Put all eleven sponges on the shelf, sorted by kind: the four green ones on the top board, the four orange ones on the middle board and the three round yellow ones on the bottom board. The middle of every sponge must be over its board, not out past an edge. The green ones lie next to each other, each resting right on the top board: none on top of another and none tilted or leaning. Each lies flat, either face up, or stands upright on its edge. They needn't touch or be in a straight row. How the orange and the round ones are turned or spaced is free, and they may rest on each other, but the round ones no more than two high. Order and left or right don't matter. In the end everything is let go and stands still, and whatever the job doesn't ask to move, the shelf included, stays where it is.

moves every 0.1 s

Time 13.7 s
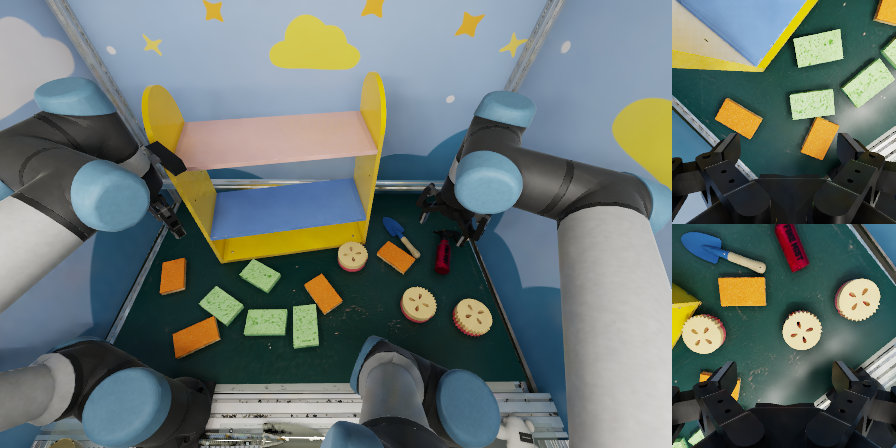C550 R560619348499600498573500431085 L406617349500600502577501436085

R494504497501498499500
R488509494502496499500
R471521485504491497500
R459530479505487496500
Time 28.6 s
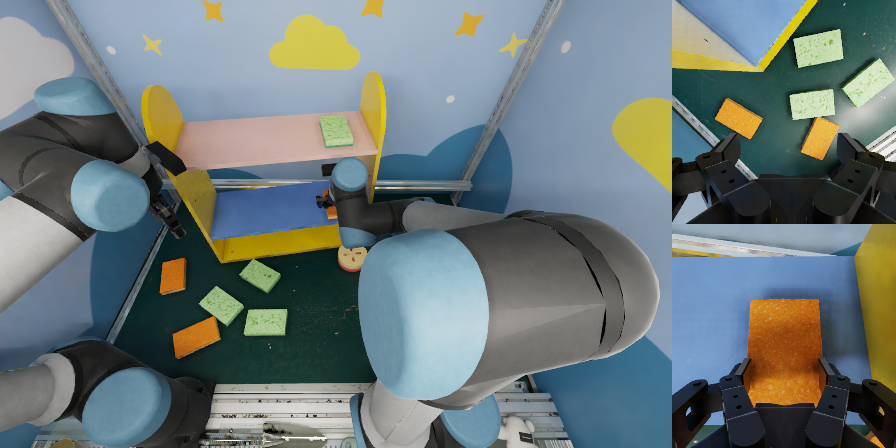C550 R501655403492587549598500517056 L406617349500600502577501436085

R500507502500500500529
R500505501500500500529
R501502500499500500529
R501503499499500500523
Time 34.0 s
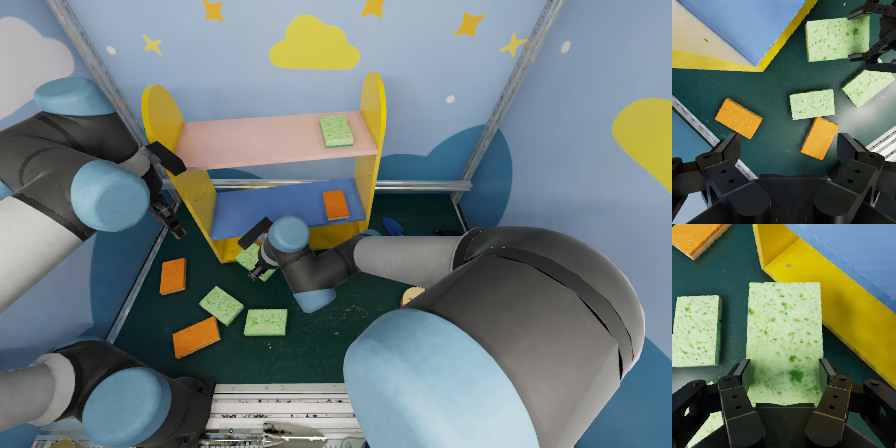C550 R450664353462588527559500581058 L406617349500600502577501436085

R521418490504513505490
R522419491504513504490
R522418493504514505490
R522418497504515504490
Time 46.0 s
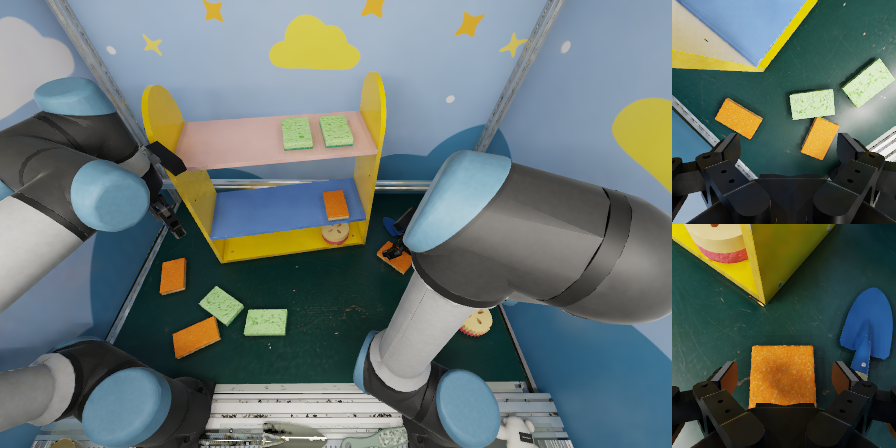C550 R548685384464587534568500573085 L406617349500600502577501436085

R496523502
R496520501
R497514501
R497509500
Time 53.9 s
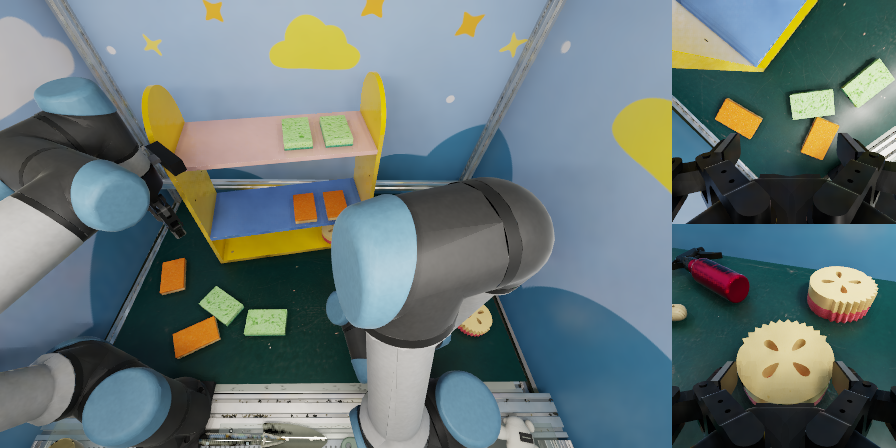C550 R559686334576559527534500406085 L406617349500600502577501436085

R500513499
R500512499
R501509499
R500508499
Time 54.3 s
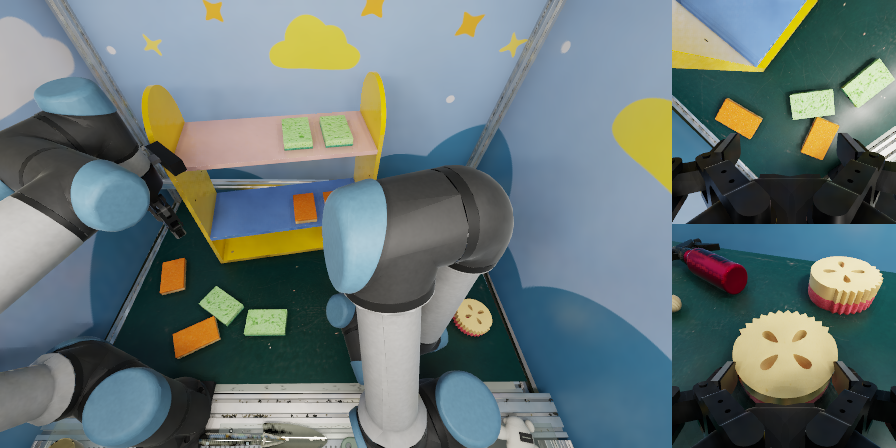C550 R560690334576559527534500406085 L406617349500600502577501436085

R500505499
R500504499
R500502500500500500460
R500501500500500500460
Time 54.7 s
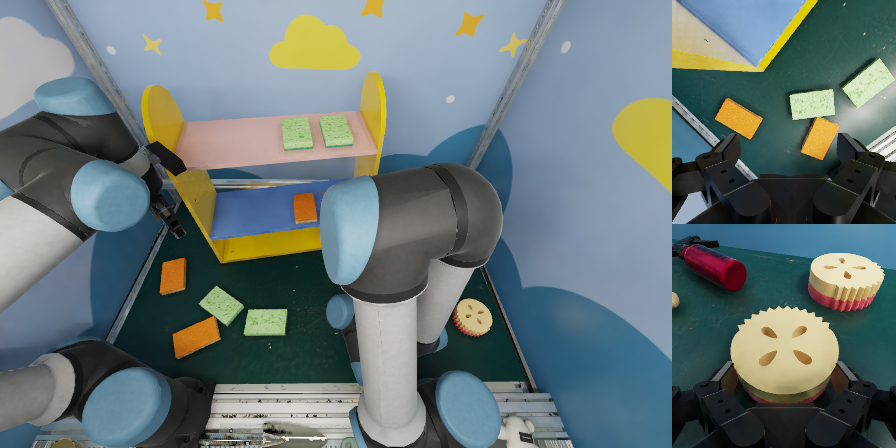C550 R559691334576559527534500406083 L406617349500600502577501436085

R500500500500500500460
R500500500500500500460
R500500500500500500460
R500500500500500500460
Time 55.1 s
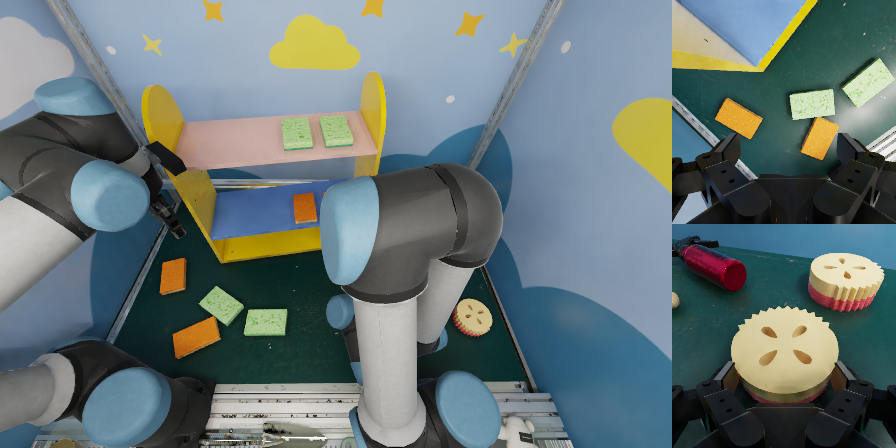C550 R559691334576559528534500406082 L406617349500600502577501436085

R499493501500499500490
R498486502
R487474513499492501490
R477468522499486502490
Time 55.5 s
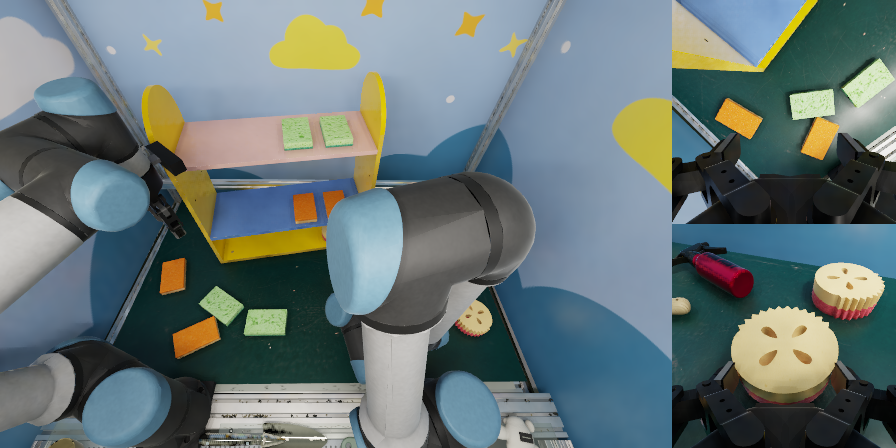C550 R557685336574559531539499408081 L406617349500600502577501436085

R457468539499475503490
R445474547499470503490
R433482550499466502490
R429486546499466501490
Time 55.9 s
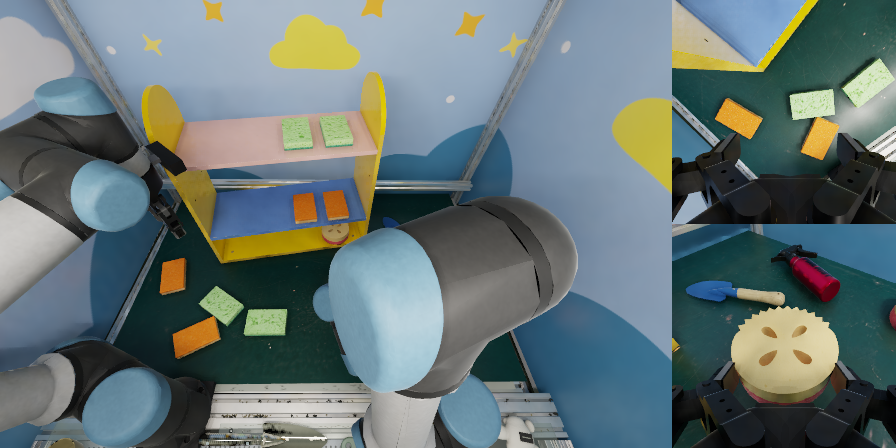C550 R537676352556562555570500428082 L406617349500600502577501436085

R425490540501467500490
R423492537502468499490
R421495533503470499490
R420497533503470498490
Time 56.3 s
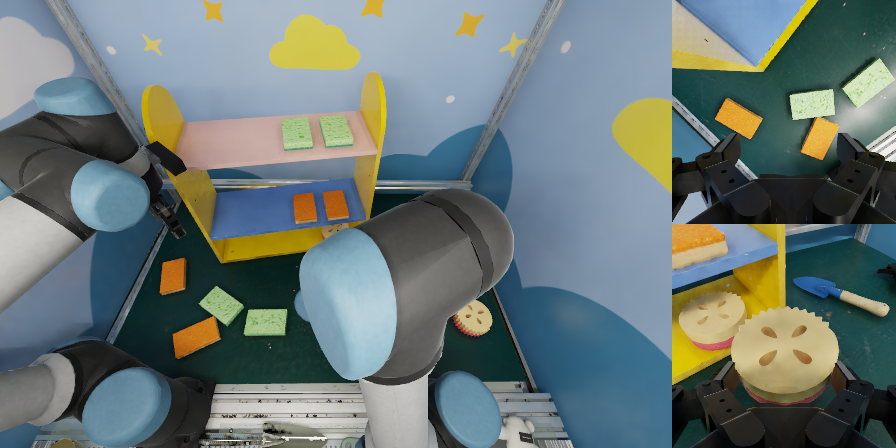C550 R510674365531560574592500461081 L406617349500600502577501436085

R420500532504471499490
R421502533505471499490
R428506536505473500490
R436509538505474499490
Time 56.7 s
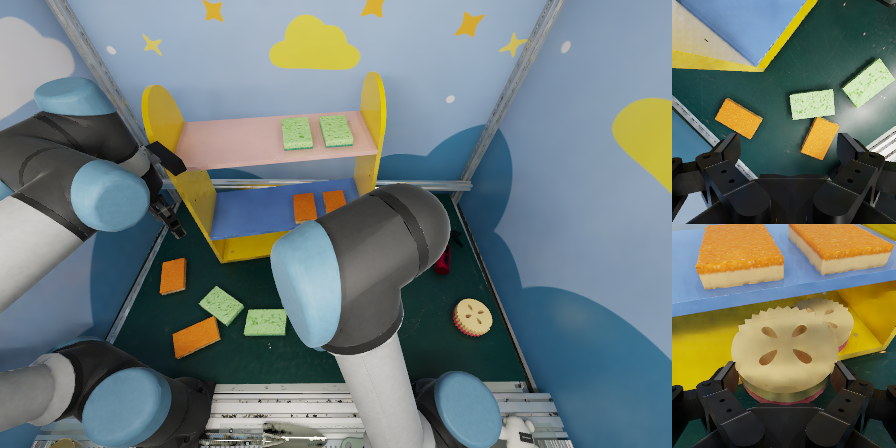C550 R482675378503555583600500496081 L406617349500600502577501436085

R456516540504479500490
R472520540504483500490
R489523534502490500490
R495523526502494500490
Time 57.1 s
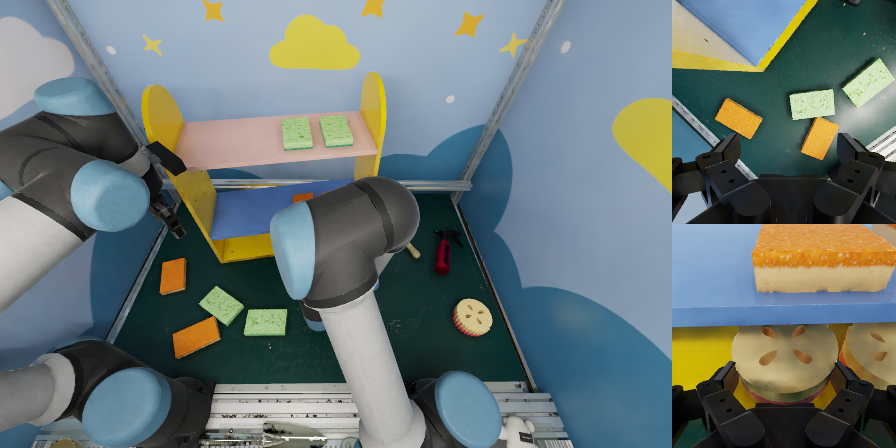C550 R473682391487552584599500516081 L406617349500600502577501436085

R499518515
R499513509
R499506503500499500514
R500504502
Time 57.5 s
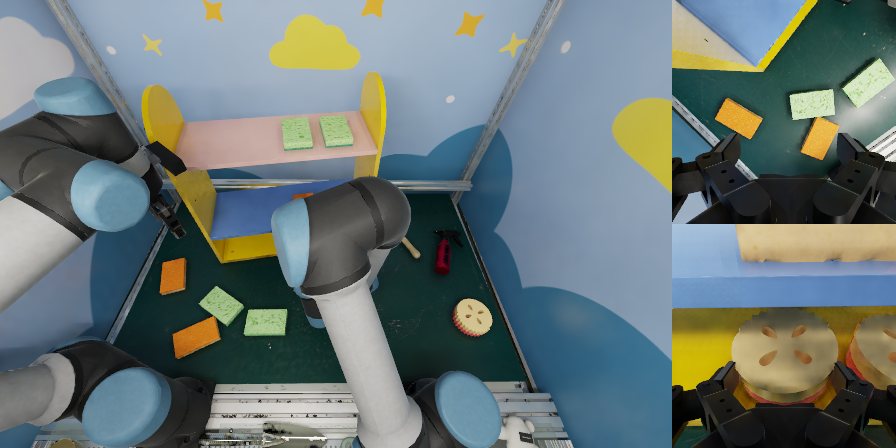C550 R472686394485552584599500517082 L406617349500600502577501436085

R500503499
R501505496
R502504492
R502503488
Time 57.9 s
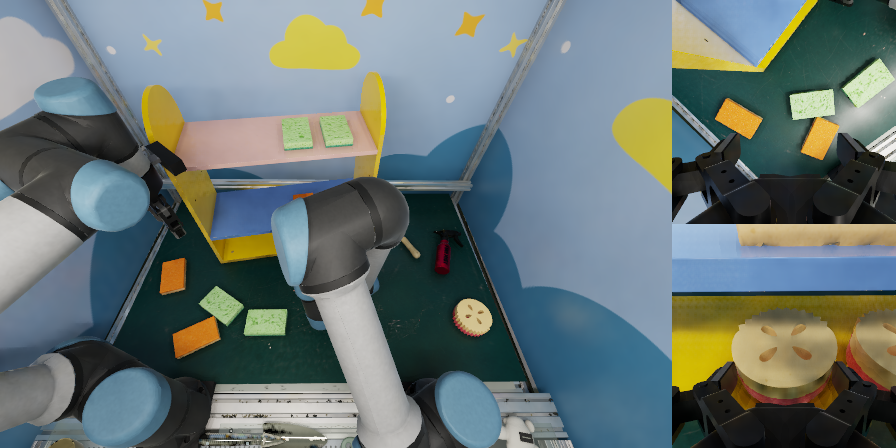C550 R473687392485552584598500518085 L406617349500600502577501436085

R501502491
R500501495
hold
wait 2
R503495494
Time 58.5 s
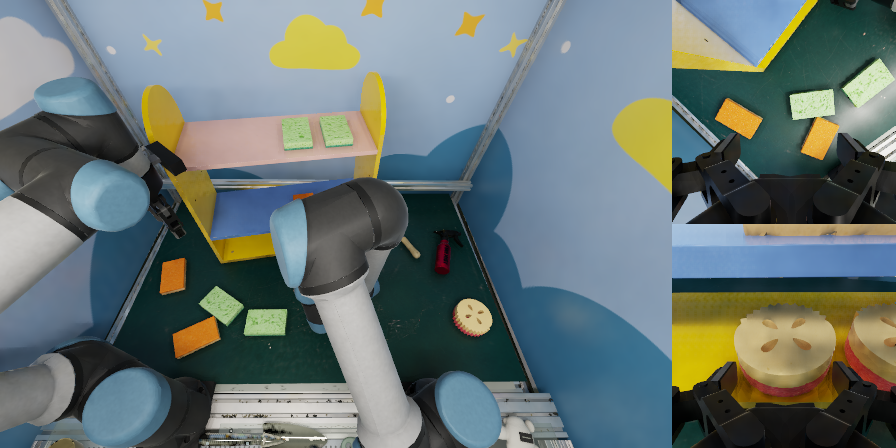C550 R473688390485552584598500518085 L406617349500600502577501436085

R506490488500502500500
R524482477499509500500
R541478470498516500500
R561479467497523500500
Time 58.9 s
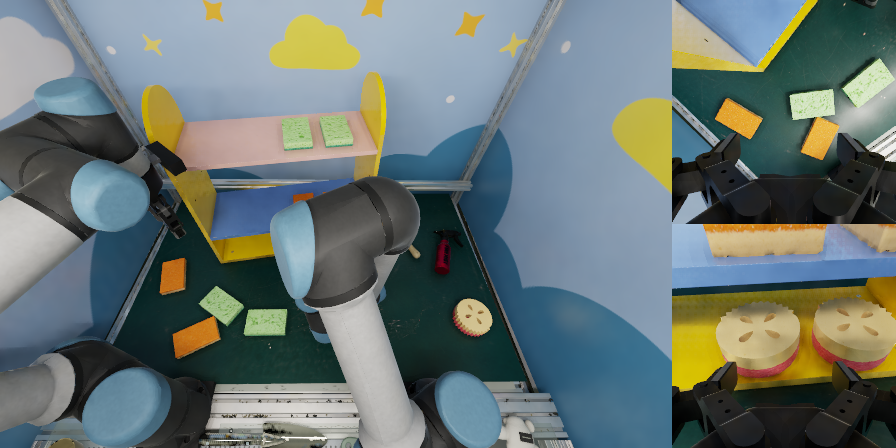C550 R483682382496553585600500504085 L406617349500600502577501436085

R570483469496527500500
R575487471496530501500
R577488472496531501500
R577490473497531502500
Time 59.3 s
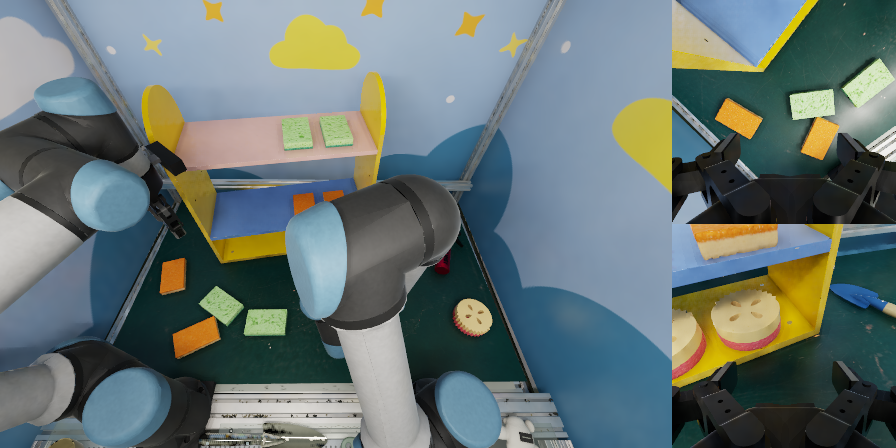C550 R510678371526558577595500468085 L406617349500600502577501436085

R578491474497531502500
R577492473497532502500
R577493473497532502500
R577494472498533502500
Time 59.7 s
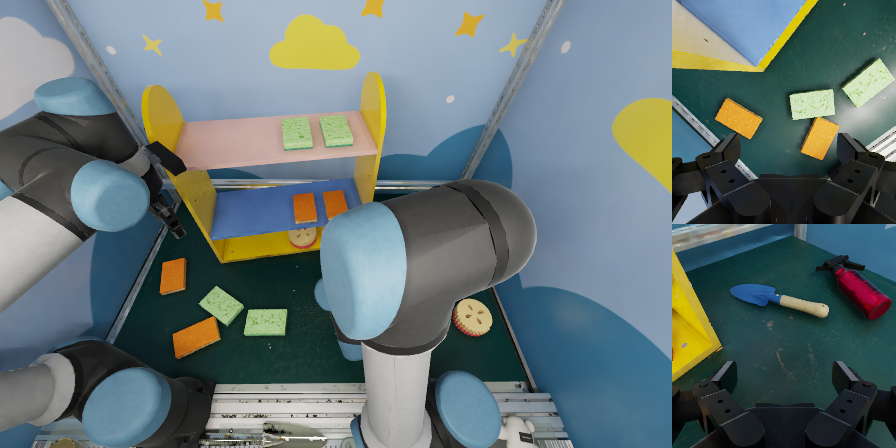C550 R538676361553562558574500433085 L406617349500600502577501436085

R577495471499532502500
R576496469499533502500
R575496467499533502500
R573498463500534501500
